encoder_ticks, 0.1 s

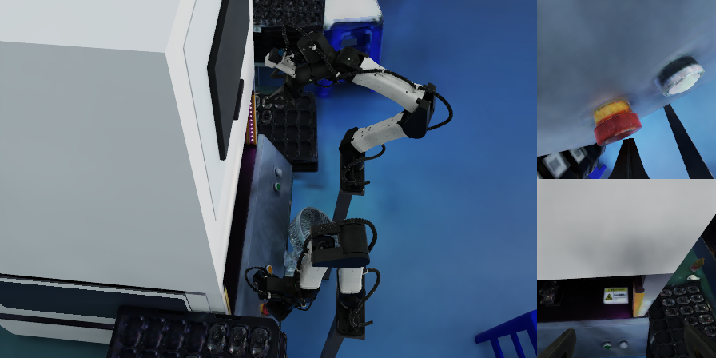R joints -20 52 65 -49 -16 -9, 272 -277 314, 83 0 -56, -2 -100 -3, 94. L joints 6 96 13 11 2 41, 214 248 -73, 32 0 -95, -55 -81 -19, 0. Camera 186 736 1431, 5 -53 -85, -100 -10 0
1826,2641,2789,1490,1866,1942,94,2121,3138,2197,2178,2072,2520,0

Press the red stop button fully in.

1826,2641,2789,1490,1866,1942,94,2129,3042,2193,2105,2079,2518,0
